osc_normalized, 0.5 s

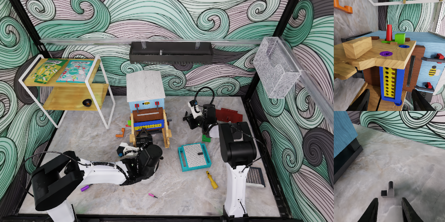R 541 -180 54, 71 48 -51, 53 -85 -6, 34. L 342 40 168, 97 14 -19, 18 3 98, 61. Camera -124 -68 885, 65 1 -76, 1 -100 0

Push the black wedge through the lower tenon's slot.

[0.056, 0.040, -0.043, 0.000, 0.000, 0.000, 0.25, 0.000, 0.000, 0.000, 0.000, 0.000, 0.000, -0.32]
